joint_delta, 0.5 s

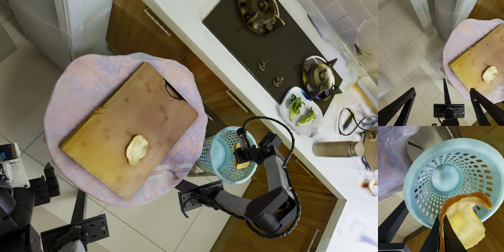R joints -53 91 47 -45 0 -54, 145 -446 19, 0 -1 -100, 1 -100 1, 7. L joints 14 77 99 -85 7 12, 274 298 312, 46 -1 -89, 0 -100 1, 93. Camera 324 150 969, -2 -38 -92, -17 -91 38

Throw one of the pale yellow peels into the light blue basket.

R499498498494498505493
